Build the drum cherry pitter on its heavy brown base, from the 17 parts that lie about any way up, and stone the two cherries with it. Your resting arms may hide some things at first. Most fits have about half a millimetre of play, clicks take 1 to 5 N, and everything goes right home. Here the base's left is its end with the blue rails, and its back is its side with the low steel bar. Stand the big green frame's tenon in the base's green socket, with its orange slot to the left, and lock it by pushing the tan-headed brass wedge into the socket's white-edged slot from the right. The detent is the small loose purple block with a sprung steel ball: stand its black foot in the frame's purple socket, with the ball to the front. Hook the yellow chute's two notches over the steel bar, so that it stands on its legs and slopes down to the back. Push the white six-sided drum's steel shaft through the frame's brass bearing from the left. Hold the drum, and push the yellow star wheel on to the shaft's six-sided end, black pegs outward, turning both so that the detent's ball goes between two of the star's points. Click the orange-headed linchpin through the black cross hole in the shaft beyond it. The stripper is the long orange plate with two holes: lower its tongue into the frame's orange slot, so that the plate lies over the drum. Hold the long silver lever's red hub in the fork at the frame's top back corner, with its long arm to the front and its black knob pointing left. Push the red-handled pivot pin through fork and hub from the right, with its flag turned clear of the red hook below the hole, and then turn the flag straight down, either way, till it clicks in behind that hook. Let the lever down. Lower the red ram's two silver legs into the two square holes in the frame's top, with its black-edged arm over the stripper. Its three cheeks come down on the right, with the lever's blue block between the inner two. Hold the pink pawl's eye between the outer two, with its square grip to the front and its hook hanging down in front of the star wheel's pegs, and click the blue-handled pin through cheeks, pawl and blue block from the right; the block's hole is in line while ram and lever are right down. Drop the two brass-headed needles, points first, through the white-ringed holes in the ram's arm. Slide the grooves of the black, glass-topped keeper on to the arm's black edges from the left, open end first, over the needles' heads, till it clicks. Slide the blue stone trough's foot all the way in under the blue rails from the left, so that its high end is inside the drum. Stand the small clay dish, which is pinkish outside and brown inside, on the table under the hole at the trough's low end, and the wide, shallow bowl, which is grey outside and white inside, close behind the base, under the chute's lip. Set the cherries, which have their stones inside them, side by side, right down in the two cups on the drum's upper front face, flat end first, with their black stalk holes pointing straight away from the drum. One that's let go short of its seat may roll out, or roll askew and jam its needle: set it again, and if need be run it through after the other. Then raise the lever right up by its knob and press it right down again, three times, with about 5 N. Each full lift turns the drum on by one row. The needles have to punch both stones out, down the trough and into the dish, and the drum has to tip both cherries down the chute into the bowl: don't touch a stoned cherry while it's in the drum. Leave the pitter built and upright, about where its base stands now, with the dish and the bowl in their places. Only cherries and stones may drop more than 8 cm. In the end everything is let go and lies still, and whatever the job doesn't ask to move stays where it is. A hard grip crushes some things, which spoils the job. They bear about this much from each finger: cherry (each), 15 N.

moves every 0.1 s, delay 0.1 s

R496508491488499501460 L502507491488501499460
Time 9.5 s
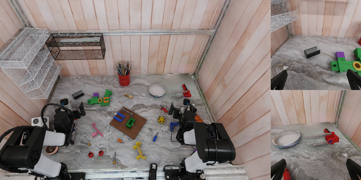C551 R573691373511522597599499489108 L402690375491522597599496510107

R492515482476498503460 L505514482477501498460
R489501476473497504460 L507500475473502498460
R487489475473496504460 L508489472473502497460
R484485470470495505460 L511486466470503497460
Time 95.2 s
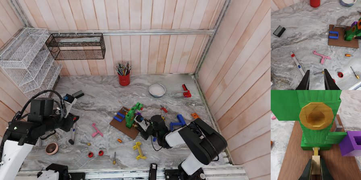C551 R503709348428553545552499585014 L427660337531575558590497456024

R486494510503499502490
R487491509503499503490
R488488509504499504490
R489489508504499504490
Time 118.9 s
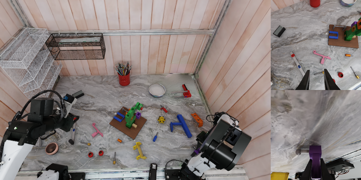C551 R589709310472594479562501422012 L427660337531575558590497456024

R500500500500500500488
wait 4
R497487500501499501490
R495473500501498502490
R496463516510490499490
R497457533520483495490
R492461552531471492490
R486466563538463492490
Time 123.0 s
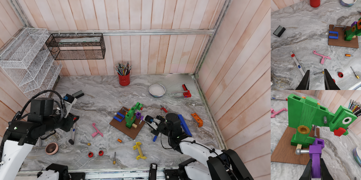C551 R517690349430540559547464581013 L427660337531575558590497456024

R495473510510499504490
R495473510510499504490
R495474510510499504490
R495474510510499504490
R495473510510499504490
R495473510510499504490
R495474510510499504490
R495473510510499504490
R495474510510499504490
R495474510510499504490
R495473510510499504490
R495473510510499504490
R495474510510499504490
R495474510510499504490
R495473510510499504490
R495473510510499504490
R495474510510499504490
R495473510510499504490
R495473510510499504490
R495474510510499504490
R495473510510499504490
R495473510510499504490
R495474510510499504490
R495474510510499504490
R495474510510499504490
R495474510510499504490
R495473510510499504490
R496475509509499504490
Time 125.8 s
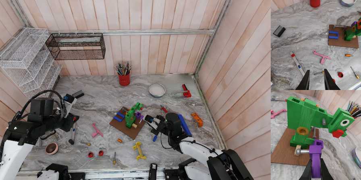C551 R516688350429538560547462580013 L427660337531575558590497456024

R497481507507499503490
R498487504506499502490
R498488503505499502490
R498488503505499502490
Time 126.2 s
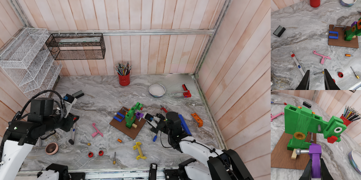C551 R516686351429535561548461579013 L427660337531575558590497456024

R498489503504499502490
R498489503504499502490
R498489503504499502490
R498489503505499502490
R498489503505499502490
R498490502504499502490
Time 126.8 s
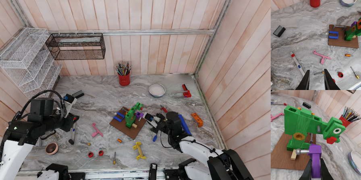C551 R516685351429534561548460578013 L427660337531575558590497456024

R499492502503499501490
R499493501
R499493501
R498494501
R499494501
R499494501
R499494501
R499492501502500501490
R499491500500500501490
R499491500
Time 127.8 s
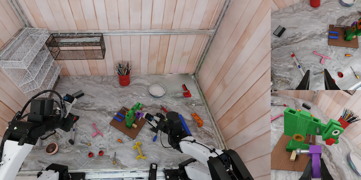C551 R516684351428533561548460578013 L427660337531575558590497456024

R499493500
R500497499
hold
R495500502
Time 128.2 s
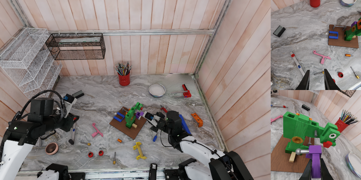C551 R516683351428533561548459578013 L427660337531575558590497456024

R490500505501500500490
R490500506
R491499508
R493496509502502501490
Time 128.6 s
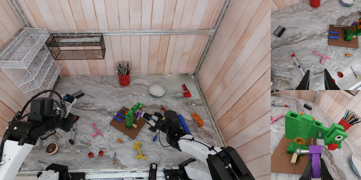C551 R513685352428535560546460579013 L427660337531575558590497456024

R492494510503502502490
R493494508502502502490
R494495508502502502490
R493496507
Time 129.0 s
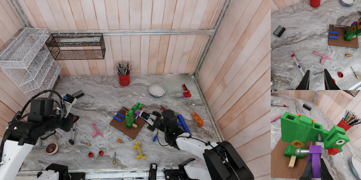C551 R511685354428534560546459578013 L427660337531575558590497456024

R492497508502502502490
R493497507502502502490
R496496505
R499496504
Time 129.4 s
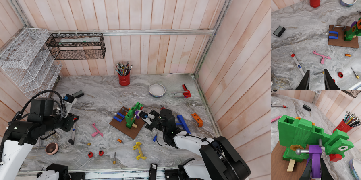C551 R509685355428533561546458578013 L427660337531575558590497456024

R500496503
R499496503
R499496503
R499496503
R499497502
R499497502
R499497502
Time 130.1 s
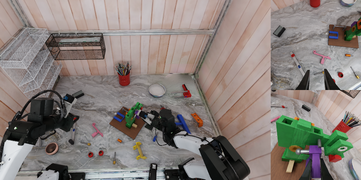C551 R509685355428532561547458577013 L427660337531575558590497456024

R500498502
R500498502
R500498502
R500498502
R500498502
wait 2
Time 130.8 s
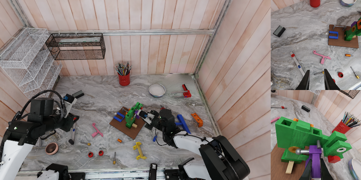C551 R509684355428532562548458577013 L427660337531575558590497456024

hold
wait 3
R500502500498500500490
R500504501496500501490
R501505502495500502490
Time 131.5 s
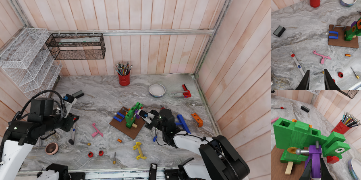C551 R509684356428531562549459577013 L427660337531575558590497456024

R502507502493499502490
R501506499494499502490
R500504499496499502490
R501506497494499501490
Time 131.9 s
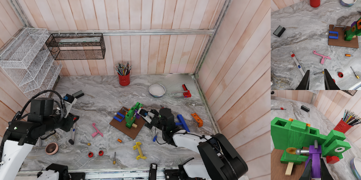C551 R509685357428533561550463578013 L427660337531575558590497456024

R502509497492499502490
R503512497489498502490
R503514497488499502490
R503514496489499501490
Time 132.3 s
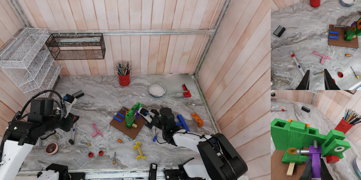C551 R509685357426533559550467580013 L427660337531575558590497456024

R500500500500500500490
R500500500500500500490
hold
hold
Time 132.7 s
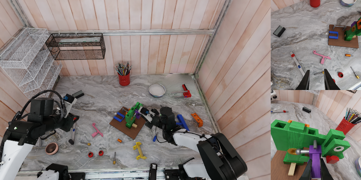C551 R509685357426533558550469581013 L427660337531575558590497456024

R501496500
R500491499501499500490
R500491499
R501492500
R500492500
R500492500
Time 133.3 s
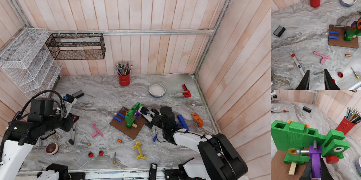C551 R509685357426534558550470581013 L427660337531575558590497456024

R500492500
R500493500
R500493500502500500490
R500493500
R501493500
R502494501
R501494501
R501494501
R501494501
R501494501
R501494500
R501494500
R501494501
R501494501
R501494501
R501494501
R501494500
R500494500
R500494500
R500495501
R501495501
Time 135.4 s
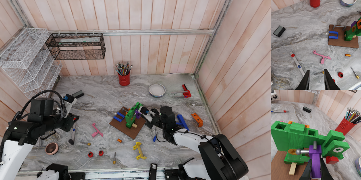C551 R509684357426534558549470581013 L427660337531575558590497456024

R501495501
R500495501
R500495501
R500495501
R500495501
R500495501
R500495501
R500495501
R500496501
R500496501
R500497501
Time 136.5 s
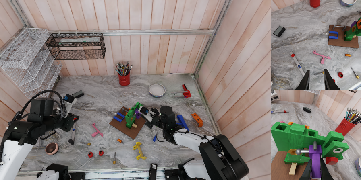C551 R509684357426534558549470582013 L427660337531575558590497456024

R500500499504500497490
R501502498508501494490
R502503498509501493490
R503504498508502494490
R503504498505501496490
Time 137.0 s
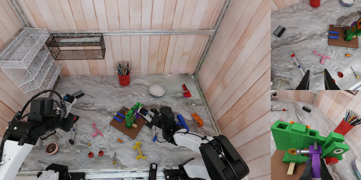C551 R508684357427534560548463580013 L427660337531575558590497456024

R503504498503501498490
R503504498
R503504498
R503504498
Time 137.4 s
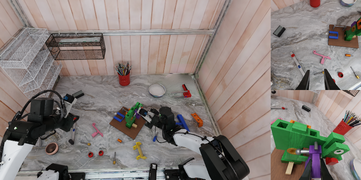C551 R508684357428534560547461579013 L427660337531575558590497456024

R503504498
R502504498
R502504498
R501504499
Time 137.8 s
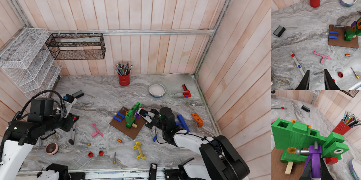C551 R509684356428533561548460578013 L427660337531575558590497456024

R501504499
R501504499
R501504499
R501504499
R501504499
R501504499
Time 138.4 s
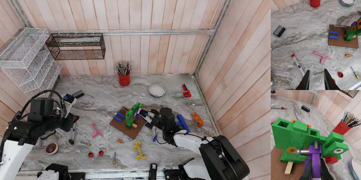C551 R509684356428532561548459578013 L427660337531575558590497456024

R501504499
R501503499
R500503499
R500503499
R500502499
R500502499
R500503499
R500502499
R500502499
R500503499
R500503499
R500502499
R500502499
R500502499
R500502499
R500503499
R500502499
R500502499
R500502499
R500502499
R500502499
R500502499
R500502499
R500502499
R500502499
R500502499
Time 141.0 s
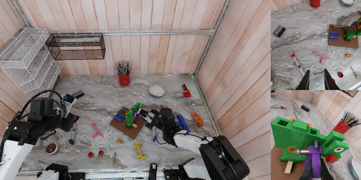C551 R509684356428533561548459578013 L427660337531575558590497456024

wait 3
R499501498
R498502498
R498502498
R498501498
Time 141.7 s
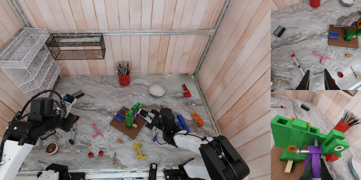C551 R510685356429534562548459577013 L427660337531575558590497456024

R498500498
R498500498
R498500498
R498500498
R498500498
R498500498
R497500498
R497500498
R498500498
hold
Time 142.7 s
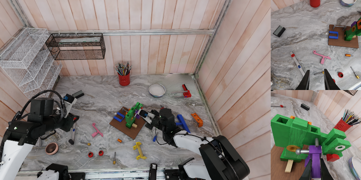C551 R509685356429534562548459578013 L427660337531575558590497456024

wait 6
R500506498498499499490
R502513496496499498490
R502512497496499498490
R502510497497499498490
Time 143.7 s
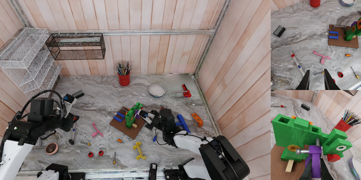C551 R509685356429534562548459578013 L427660337531575558590497456024

R500510497497499499490
R498509496497498499490
R497508496497498499490
R496507496497498499490
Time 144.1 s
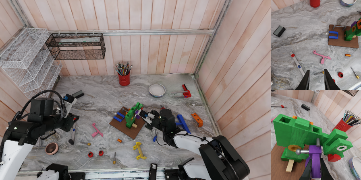C551 R509685355428533561548459578013 L427660337531575558590497456024

R496507496497498499490
R497506497497498499490
R497505498
R498505498498499500490
R499505500
R501504501498500499490
R502509501497501498490
R503513500496501498490
R503514500496501497490
R502508502498500499490
R499500503501500500490
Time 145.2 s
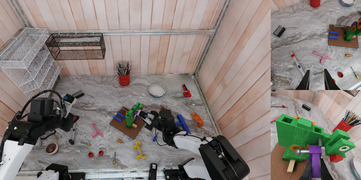C551 R509685355428534561547459578013 L427660337531575558590497456024

R499501502
R500501502
R500501502
R500501502
